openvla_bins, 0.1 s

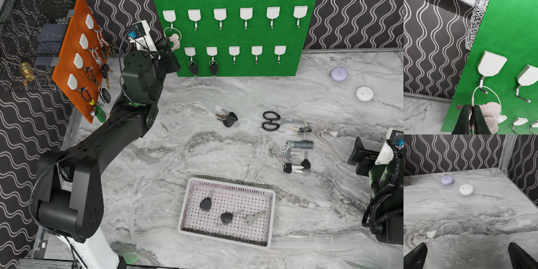R 452 26 810, 26 -68 69, 97 19 -18, 90. L -94 -240 814, 18 -83 53, 89 -9 -45, 5. Camera 868, -11 -45 -89

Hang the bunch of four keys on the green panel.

128 128 128 128 128 128 255 128 128 129 128 128 128 2
